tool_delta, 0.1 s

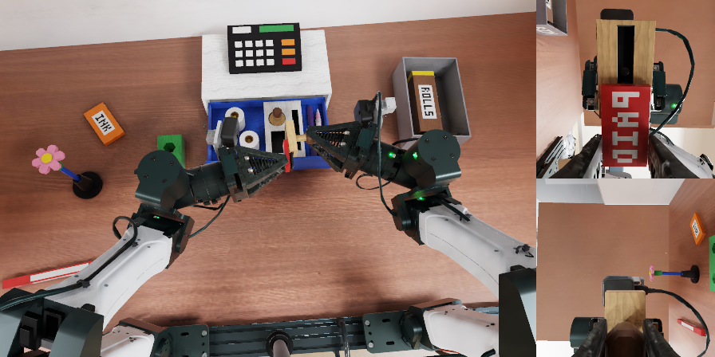R 76 537 261, -93 -1 37, 0 100 1, 21. L 16 537 211, 96 -1 28, -1 -100 -1, 25. Camera 786, 0 95 32, 100 0 0

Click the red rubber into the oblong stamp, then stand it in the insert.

R504498500500503500479 L512501503500498501475
